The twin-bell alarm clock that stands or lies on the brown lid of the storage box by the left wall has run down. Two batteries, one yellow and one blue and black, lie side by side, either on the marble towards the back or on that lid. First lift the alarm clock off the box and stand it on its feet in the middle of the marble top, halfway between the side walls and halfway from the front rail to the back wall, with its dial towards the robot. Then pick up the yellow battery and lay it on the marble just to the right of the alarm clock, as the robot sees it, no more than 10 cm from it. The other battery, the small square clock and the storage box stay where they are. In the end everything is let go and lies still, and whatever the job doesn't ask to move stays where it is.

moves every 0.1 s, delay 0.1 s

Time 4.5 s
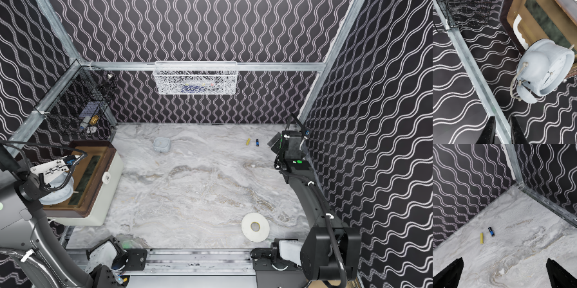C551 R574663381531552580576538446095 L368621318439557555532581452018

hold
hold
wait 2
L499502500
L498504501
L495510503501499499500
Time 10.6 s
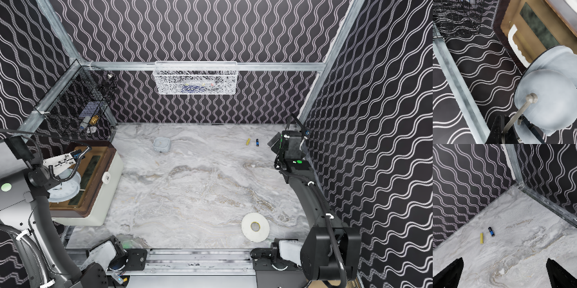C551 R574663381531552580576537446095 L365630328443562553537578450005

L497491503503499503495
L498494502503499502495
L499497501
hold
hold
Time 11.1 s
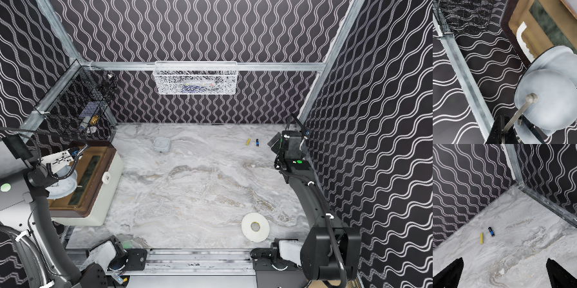C551 R574663381531552580576537446095 L363627329440558554536581453005

hold
L501502499
L501502499
L501502500
L500503500
L500503501
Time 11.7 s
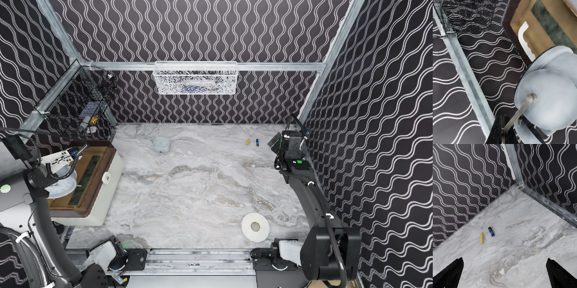C551 R574663381531552580576537446095 L364627329439557555535581454005

L500503501
L505503503499501499495
L509502505499502499495
L521501510499504499495
L529501513499504499495
L536501515498504499495
L535501513498501500495
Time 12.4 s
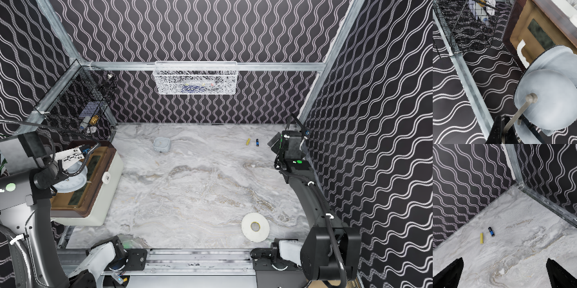C551 R574663381531552580576537446095 L373627335446557561530582451005

L528499509498498500495
L525499507499497501495
L525499507499497502495
L527500508499499502495
L516499504499498502495
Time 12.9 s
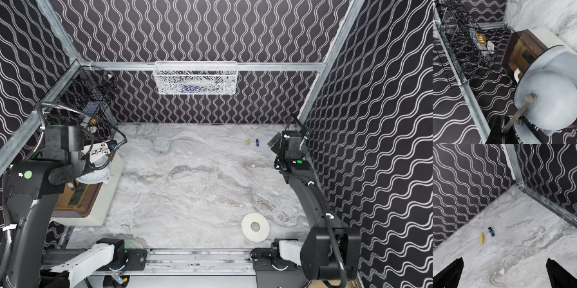C551 R574663381531552580576537446095 L390628343454558567526581447005

L515500505499497503495
L518500506499498503495
L528501511498501504495
L520502508498500503495
L517504508499499504495
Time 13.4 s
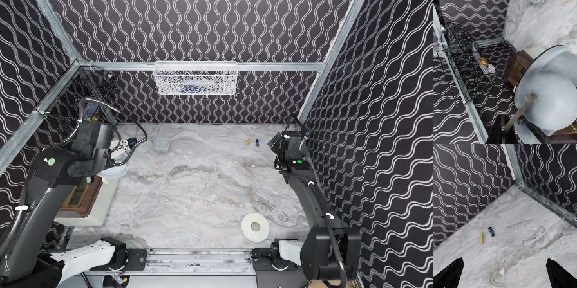C551 R574663381531552580576537446095 L403629349459559570522581445005

L519506507499500504495
L524508511500501505495
L519508510499501504495
L518510511500500504495
L520512512500500505495
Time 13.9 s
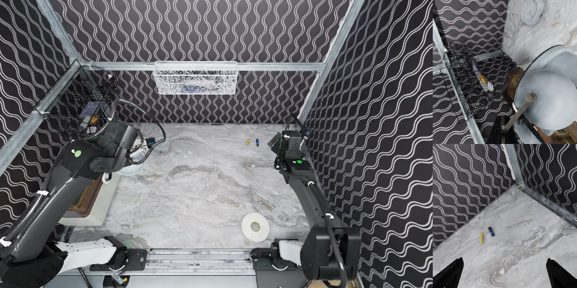C551 R574663381531552580576537446095 L415633354464559572519580443005

L526517514500502506495
L522516512499501505495
L521516513499501505495
L522514514500501505495
L527517516500502505495
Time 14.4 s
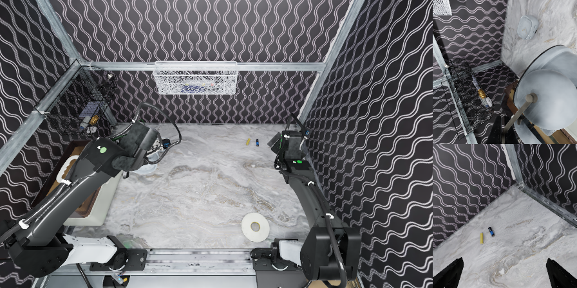C551 R574663381531552580576537446095 L428639360469559574515580442005

L521515513500501505495
L520517512500501505495
L521517513500501505495
L527520515500502506495
L520518512500501506495
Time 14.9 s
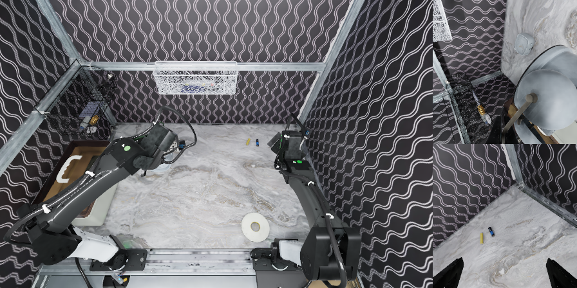C551 R574663381531552580576537446095 L439645365473559576512580441005

L520519512501500505495
L520519512501500505495
L525523514501501505495
L519520512500500506495
L519520512501500505495
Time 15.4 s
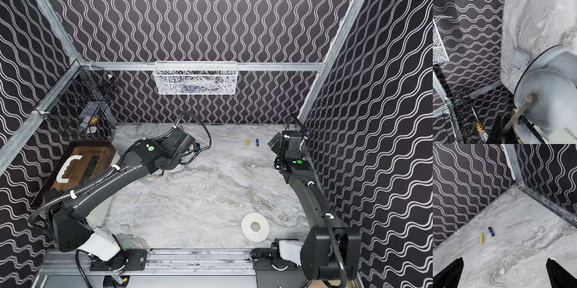C551 R574663381531552580576537446095 L453654371477559577508580441005

L520520512501500505495
L525523514501501505495
L519519511501500505495
L520518512501500505495
L521515514502500504495
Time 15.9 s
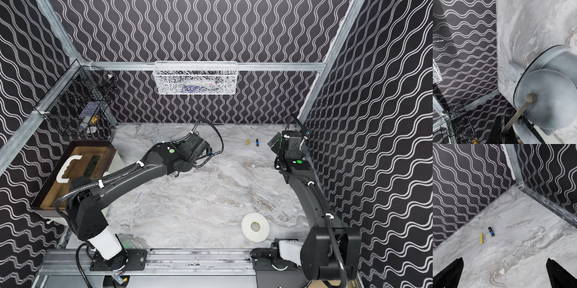C551 R574663381531552580576537446095 L462663375479560577505579439005

L526518517502500503495
L519512514502500503495
L519513514502500504495
L520514515503500503495
L524517518503500503495
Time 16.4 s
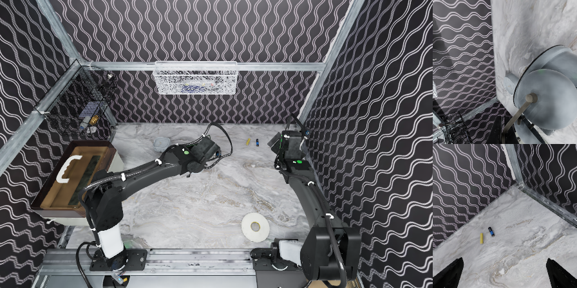C551 R574663381531552580576537446095 L472672380481560578503579439005

L522521516502500504495
L516520514501500505495
L511515511502500505495
L507508509502500504495
L504506507502500504495
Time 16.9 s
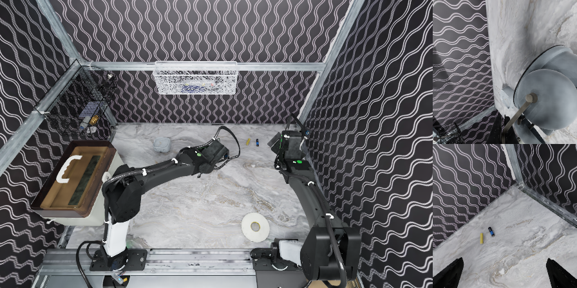C551 R574663381531552580576537446095 L480682384483560578503580440005

L502506506501499505495
L501507505501499505495
L500509504501499506495
L499507502501499506495
L497507501501499506495
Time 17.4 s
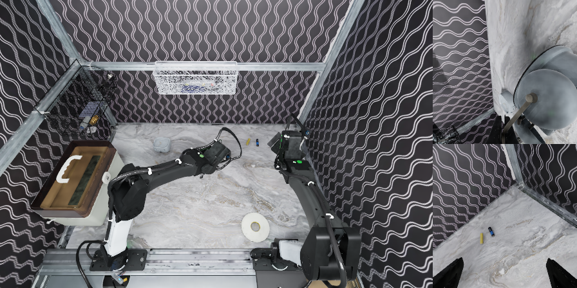C551 R574663381531552580576537446095 L483685386483559579504580441005

L496509501500499506495
L494509501500499507495
L493511500499499507495
L492512499499499508495
L492511498499499508495
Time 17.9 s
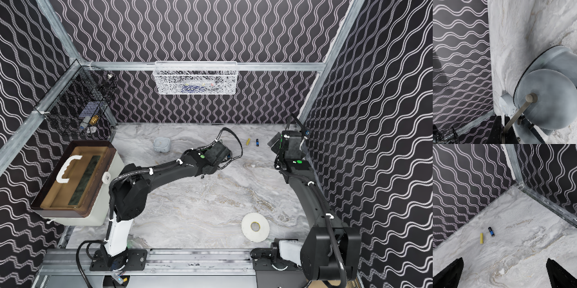C551 R574663381531552580576537446095 L484685387485558580505581442005

L491511498498499508495
L491510499498499508495
L491509499498499508495
L492509499498499508495
L492508498499499508495
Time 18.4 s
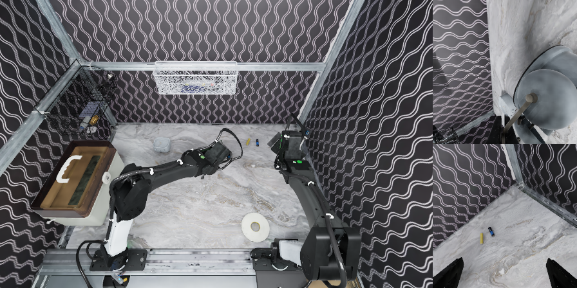C551 R574663381531552580576537446095 L484686387484558580504581442005

L492505498499499507495
L494504498499499505495
L496504498498500503495
L497503499
L498503499
